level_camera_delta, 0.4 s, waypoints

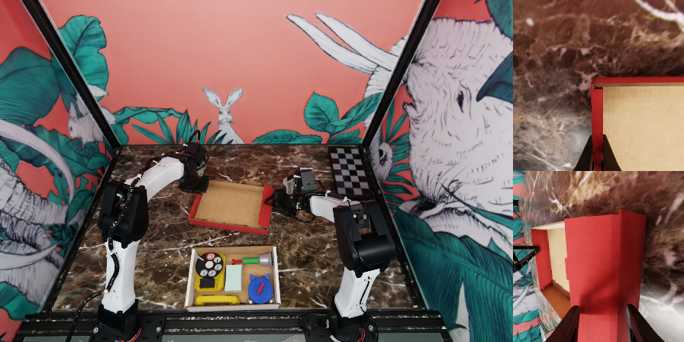R 57 813 514, -64 69 34, 70 71 -11, 41. L -218 831 587, 4 97 24, 99 0 -16, 9. Camera 870, 0 77 64, 100 0 0

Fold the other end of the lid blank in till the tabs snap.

R503515495490498467494 L501502499499500499491
